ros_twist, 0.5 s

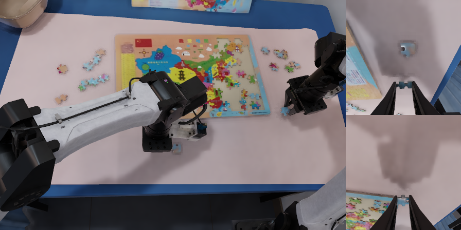R 330 -438 43, -1 1 -100, -97 -25 1, 25. L 238 -46 36, 0 0 -100, -100 1 0, 32. Camera 15 0 700, 41 -13 -90, -5 -99 12

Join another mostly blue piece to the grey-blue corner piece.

right_twist: {linear: {x: 0.000, y: 0.000, z: 0.000}, angular: {x: 0.00, y: 0.00, z: 0.00}}
right_gripper: {position: 0.019}
left_twist: {linear: {x: -0.002, y: -0.033, z: -0.024}, angular: {x: 0.00, y: 0.00, z: 0.00}}
left_gripper: {position: 0.026}
